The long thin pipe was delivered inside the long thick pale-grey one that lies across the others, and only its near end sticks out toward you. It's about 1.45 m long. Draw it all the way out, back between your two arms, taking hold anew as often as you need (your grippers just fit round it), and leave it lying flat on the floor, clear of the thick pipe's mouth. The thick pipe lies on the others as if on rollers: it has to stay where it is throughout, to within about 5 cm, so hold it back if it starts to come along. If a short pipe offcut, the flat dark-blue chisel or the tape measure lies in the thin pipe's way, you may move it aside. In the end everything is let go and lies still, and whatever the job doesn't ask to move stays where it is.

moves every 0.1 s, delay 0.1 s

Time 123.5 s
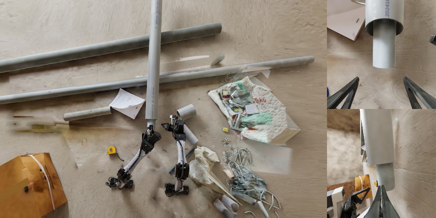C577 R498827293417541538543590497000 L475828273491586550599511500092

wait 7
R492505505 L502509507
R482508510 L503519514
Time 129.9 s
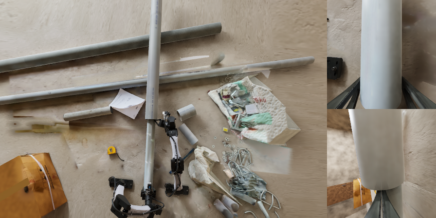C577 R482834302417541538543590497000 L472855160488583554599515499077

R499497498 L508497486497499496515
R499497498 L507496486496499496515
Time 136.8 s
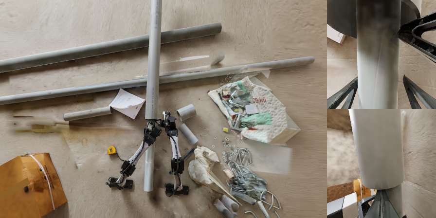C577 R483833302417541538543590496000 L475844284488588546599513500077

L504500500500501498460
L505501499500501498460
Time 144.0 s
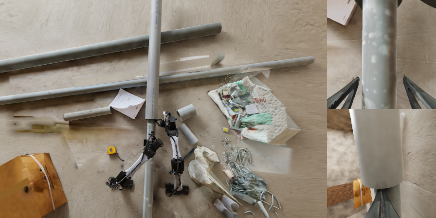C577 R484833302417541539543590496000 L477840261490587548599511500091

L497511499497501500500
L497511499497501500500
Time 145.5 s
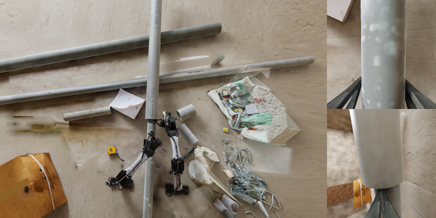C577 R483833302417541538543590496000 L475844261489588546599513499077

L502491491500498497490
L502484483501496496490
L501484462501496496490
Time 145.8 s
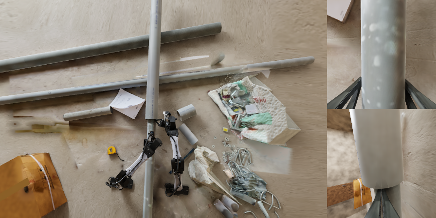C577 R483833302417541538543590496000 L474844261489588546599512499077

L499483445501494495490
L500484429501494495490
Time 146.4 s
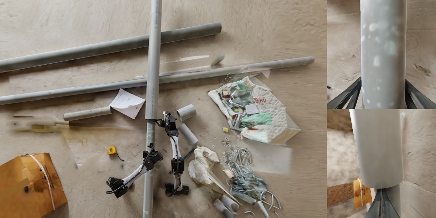C577 R483833302417541538543590496000 L474846230487589544599514500077

L501482433504491491490
L501482434505491491490
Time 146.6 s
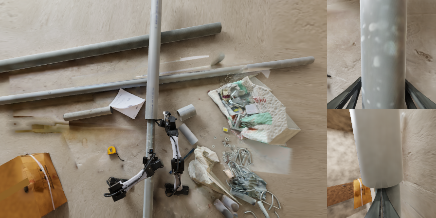C577 R483833302417541538543590496000 L474846221487589543599515500077

L501481436505491490490
L501481437506491489490
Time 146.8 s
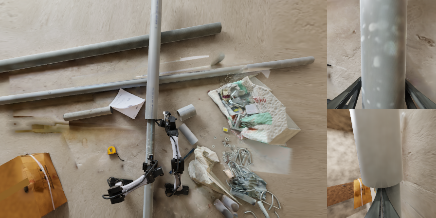C577 R483833302417541538543590496000 L473847206485589543599517500077

L502480438506491488490
L502480439506491488490
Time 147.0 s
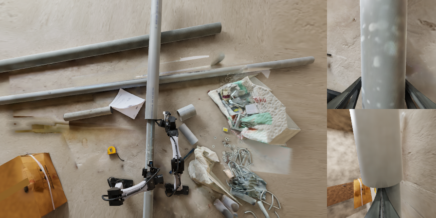C577 R483833302417541538543590496000 L473848195484589542599517500077

L503479439506491488490
L504478440506492488490
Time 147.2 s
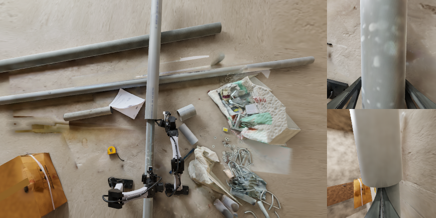C577 R483833302417541538543590496000 L472848183484589543598517501077

L506479441506493488490
L511479441505496489490
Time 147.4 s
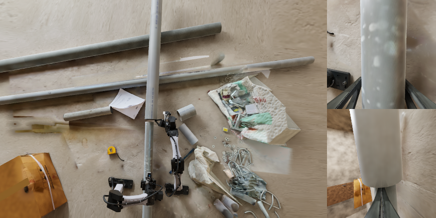C577 R483833302417541538543590496000 L470848175483589543598518502077

L516478439504500490490
L516487450503501490490
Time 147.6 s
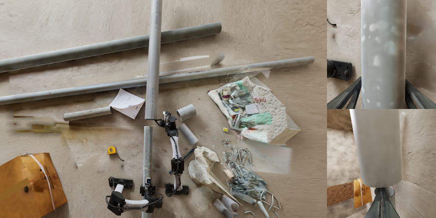C577 R483833302417541538543590496000 L470848165482588544598519502077

L514498462502502491490
L511505481502501493490
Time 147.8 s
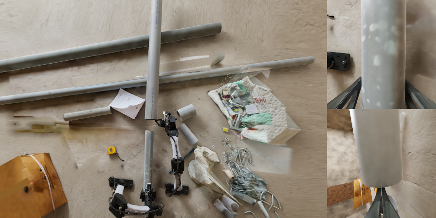C577 R483833302417541538543590496000 L471850155484588544598518501077

L512508492503501493490
L510508499503501493490
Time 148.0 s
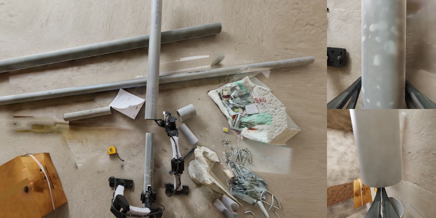C577 R483833302417541538543590496000 L473853152486589543599516499077

L505509502504500494490
L503501504505500495490
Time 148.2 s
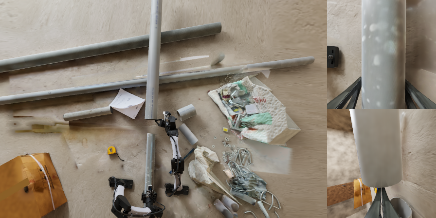C577 R483833302417541538543590496000 L473857152486589543599515499077

L504495504505500495490
L503495504505500496515
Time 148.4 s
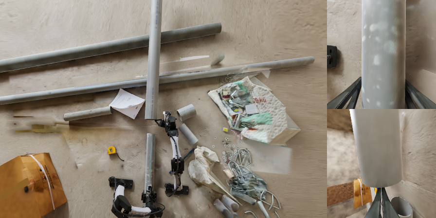C577 R483833302417541538543590496000 L473857152486589543599515499077

L503495504505500496515
L504495504505500496513
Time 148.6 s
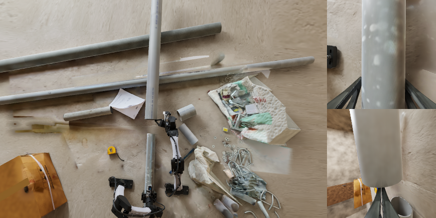C577 R483833302417541538543590496000 L473857152487589543599515500084

L503496503504500496500
L502497501503500497500
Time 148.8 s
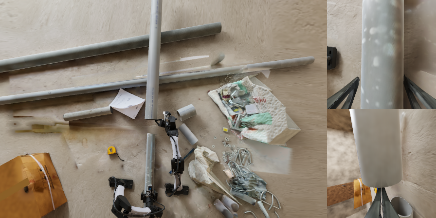C577 R483833302417541538543590496000 L474856153489588546599513500091

L501498500
L500498500
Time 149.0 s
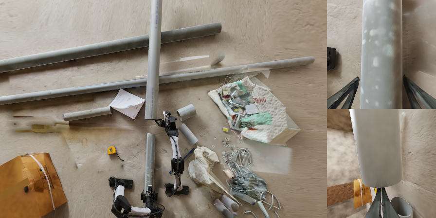C577 R483833302417541538543590496000 L474856153490588547599512500091

hold
hold
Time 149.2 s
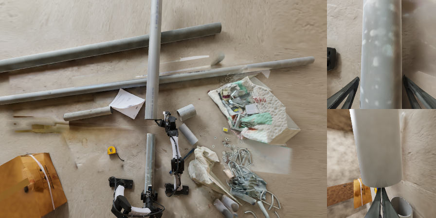C577 R483833302417541538543590496000 L474856153490587547599511500091

hold
R507497494 L500492499
R515493488 L501485499
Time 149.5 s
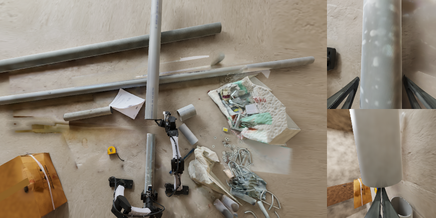C577 R483834302417541538543590496000 L474856153490587548599511500091

R527484479 L503478499
R539470474503499500500 L509472497498500498500
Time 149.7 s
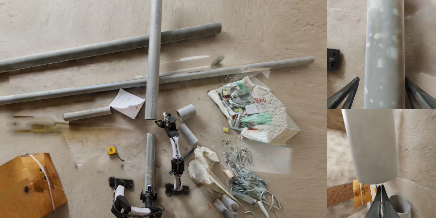C577 R485836299418543537544590494000 L472854154487586549599514500091

R551454473504498501540 L513458505497500496500
R555445475505497502540 L514448515497501496500
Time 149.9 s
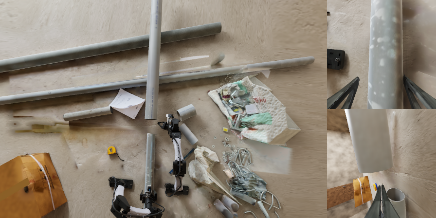C577 R493832295419545538545589491009 L472850154487586549599515501091

R547448482507496502540 L515445535497501496500
R537451490509496502540 L515448551498502496500
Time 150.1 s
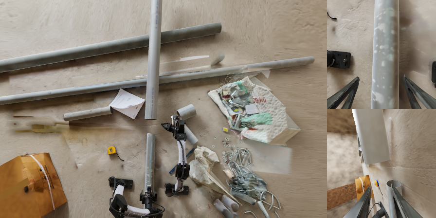C577 R505825290419546537544589487049 L474840158488587547599513502091

R518460497510495502540 L511459552499503498500
R504468499510495502524 L508467546499505499500
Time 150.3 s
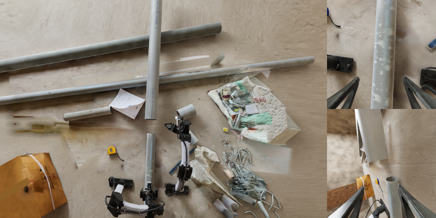C577 R511821290419545538545589489084 L475833168488588547599511505091

R498477499508496502508 L507479527500506500500
R496481499505497502500 L505487513500506501500
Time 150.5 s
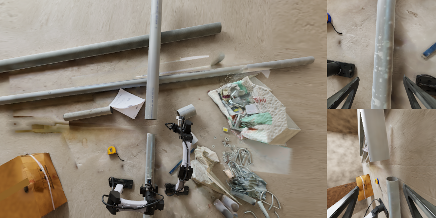C577 R511820290419544538545589492092 L475830174489588547599511504091

R496482499504497502500 L505491504500505500500
R497481499504497503500 L505492503499503500500
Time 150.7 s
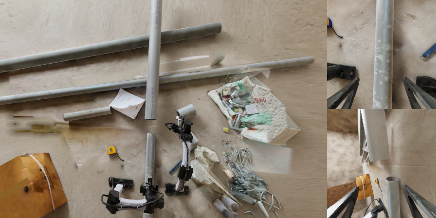C577 R511819290419544538545589493092 L475830174489588547599512501091

R497484499504498502500 L505492503
R498490499502499502500 L505492502
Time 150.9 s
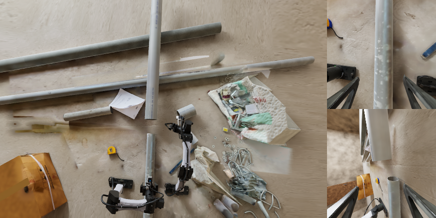C577 R511817290418542538544590495092 L475830174489588547599512500091

R499494499 L503494502
R500497500 L502497501
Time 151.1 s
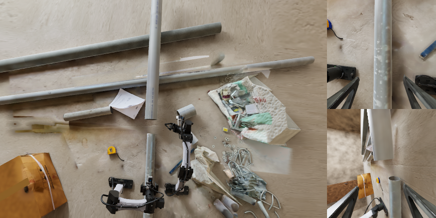C577 R511816290417541538543590497092 L476829174490588547599512499091

hold
hold
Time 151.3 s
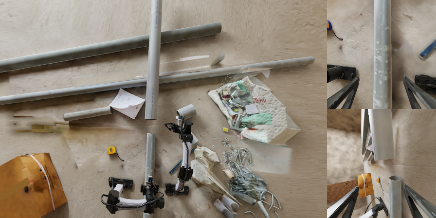C577 R510815290417541538543590497092 L476828175490588547599512499091

hold
hold
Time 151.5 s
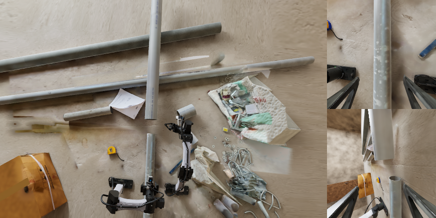C577 R510815290417541538543590497092 L476828175490588547599512499091

hold
hold
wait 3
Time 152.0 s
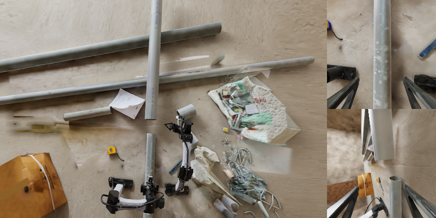C577 R510815290417541538543590497092 L476828175490588547599512499091

hold
hold
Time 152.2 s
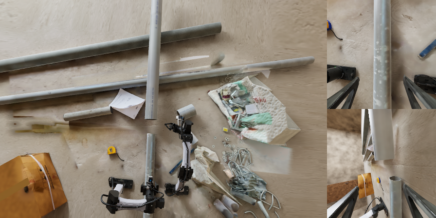C577 R510815290417541538543590497092 L476828175490588547599512499091

hold
hold
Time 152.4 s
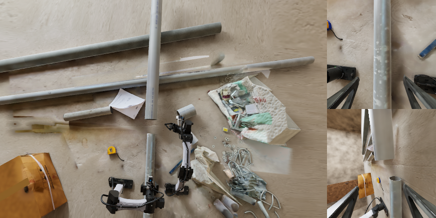C577 R510815290417541538543590497092 L476828175490588547599512499091

hold
hold
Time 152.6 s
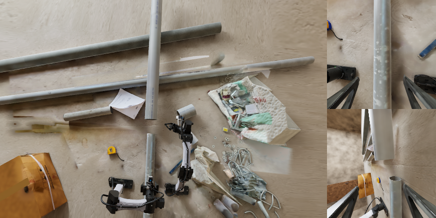C577 R510815290417541538543590497092 L476828175490588547599512499091

done
